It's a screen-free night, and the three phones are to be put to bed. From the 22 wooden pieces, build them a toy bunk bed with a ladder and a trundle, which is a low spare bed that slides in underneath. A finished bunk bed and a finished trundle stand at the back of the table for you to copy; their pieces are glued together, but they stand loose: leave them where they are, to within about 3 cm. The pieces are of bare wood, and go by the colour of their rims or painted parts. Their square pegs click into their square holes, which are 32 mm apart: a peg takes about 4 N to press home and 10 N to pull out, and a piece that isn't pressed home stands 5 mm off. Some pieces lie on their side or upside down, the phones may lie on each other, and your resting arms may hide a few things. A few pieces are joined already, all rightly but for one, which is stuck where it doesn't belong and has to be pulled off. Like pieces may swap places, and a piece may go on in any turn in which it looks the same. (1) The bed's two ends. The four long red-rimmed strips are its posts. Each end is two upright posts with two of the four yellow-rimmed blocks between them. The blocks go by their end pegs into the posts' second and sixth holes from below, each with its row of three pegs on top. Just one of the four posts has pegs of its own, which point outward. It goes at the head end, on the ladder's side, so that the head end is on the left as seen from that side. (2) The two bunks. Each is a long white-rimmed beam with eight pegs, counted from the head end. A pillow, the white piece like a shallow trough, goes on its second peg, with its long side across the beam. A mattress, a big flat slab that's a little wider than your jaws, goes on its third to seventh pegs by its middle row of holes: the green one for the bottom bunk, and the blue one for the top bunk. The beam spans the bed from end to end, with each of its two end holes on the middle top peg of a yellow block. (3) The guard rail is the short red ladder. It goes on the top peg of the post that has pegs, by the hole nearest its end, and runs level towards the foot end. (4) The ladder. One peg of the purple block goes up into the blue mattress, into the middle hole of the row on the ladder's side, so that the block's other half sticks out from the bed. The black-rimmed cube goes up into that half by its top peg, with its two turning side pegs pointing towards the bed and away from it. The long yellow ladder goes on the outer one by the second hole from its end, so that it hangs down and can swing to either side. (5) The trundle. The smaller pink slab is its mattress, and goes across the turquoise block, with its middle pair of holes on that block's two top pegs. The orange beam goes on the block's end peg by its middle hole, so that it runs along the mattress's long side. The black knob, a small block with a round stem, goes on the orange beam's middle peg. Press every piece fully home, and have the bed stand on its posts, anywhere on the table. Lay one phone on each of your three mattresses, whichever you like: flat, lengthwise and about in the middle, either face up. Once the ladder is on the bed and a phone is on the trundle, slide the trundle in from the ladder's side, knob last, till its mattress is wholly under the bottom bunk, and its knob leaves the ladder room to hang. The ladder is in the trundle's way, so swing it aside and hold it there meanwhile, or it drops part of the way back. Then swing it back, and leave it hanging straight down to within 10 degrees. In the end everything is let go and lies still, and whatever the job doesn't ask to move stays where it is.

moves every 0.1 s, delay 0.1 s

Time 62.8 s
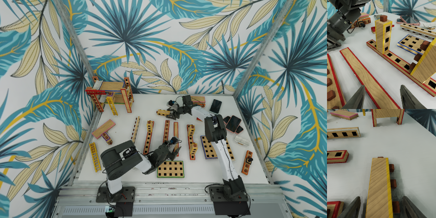C551 R513722415414549515518500598064 L527709345566535567571500430053

R502504502500501498460
R501504501500501499460
R502503499499501499460
R502503499499501499460
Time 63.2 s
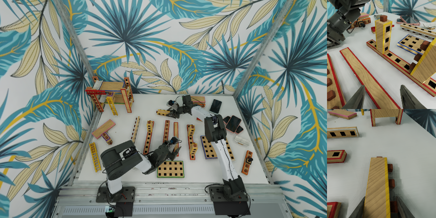C551 R513722415415549516518499598042 L527709345566535567571500430053

R502503499499501499460
R502503499
R502503499
R502503499
R502503499
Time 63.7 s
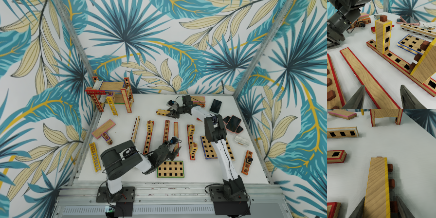C551 R513722416414549516518499598042 L527709345566535567571500430053

R502503499
R502503498
R501502498
R502502498
R501502498
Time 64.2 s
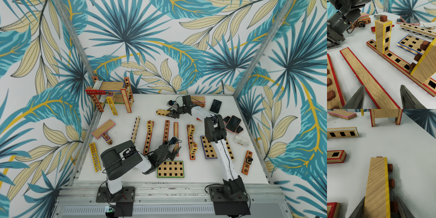C551 R513722416414549517519499598042 L527709345566535567571500430053

R501502498
R501502499
R501502499
R501502499
R501502499
R501502499
R501502499
R501502499
R501502499
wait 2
R502492497498499499490 L496513500490506506500
R503483496497499499490 L492525500479512511500
R501468497500497502490 L478508514475511509500
R497453500504495506490 L467484525474507504500
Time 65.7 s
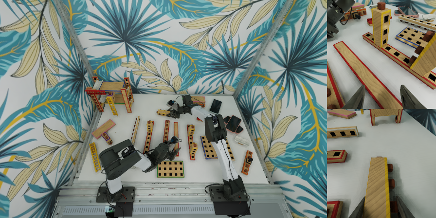C551 R514721414416552516520502598042 L524713347567547558568495426053

R482432502514489512490 L457466523475505498500
R467411504524484519490 L453462516473505496500
R452396498533478526490 L450464506472505493500
R440387489539472531490 L449464502471505491500
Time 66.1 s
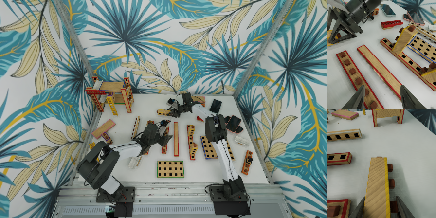C551 R512714414414549513515499599042 L509697361568553551569477431053

R438389477541468533490 L450459500472504487500
R442386471543467534490 L452452502474504483500
R452390467542468533490 L451449508477502481500
R460394464542469532490 L450448514480500479500
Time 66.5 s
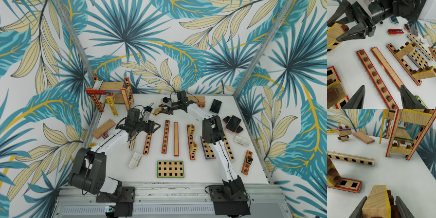C551 R495700408405530502495478597042 L491681370574552543566454441053

R469403466537473528490 L452459518483499480500
R476411467533476524490 L454473521483499480500
R485424474527482520490 L460483517485499482500
R493432481523486517490 L464483516488498484500
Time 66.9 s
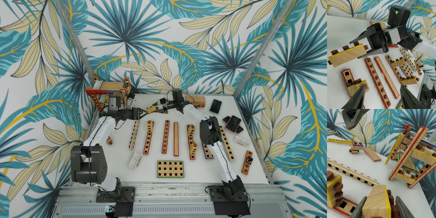C551 R486690402402518490484462591042 L473670381579544543561436453053

R497437487520489515490 L472483514493498487500
R499441489519490514490 L478483516496498489500
R500442489518490513490 L491489517497498491500
R500442489518491513490 L500495518497498493500
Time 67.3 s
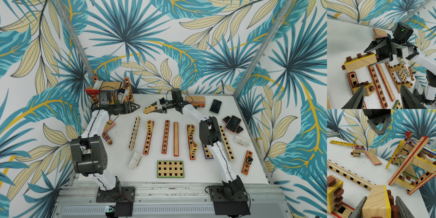C551 R485688401402516488482459589042 L465666388581538545557429458053

R500445490517492512490 L513501510497501495500
R500455492514493510490 L521504505497503496500
R499472494510495508490 L520502501498503497500
R499493497505497504490 L511502500499502498500
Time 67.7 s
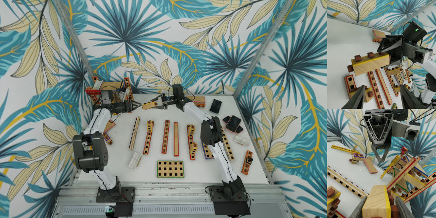C551 R485672399402508484482444581042 L470667390583537542554426459053

R499509500 L501503501
R498515501497500498490 L499505500
R498516502496501498490 L499505499
R498516502496501498490 L498506499
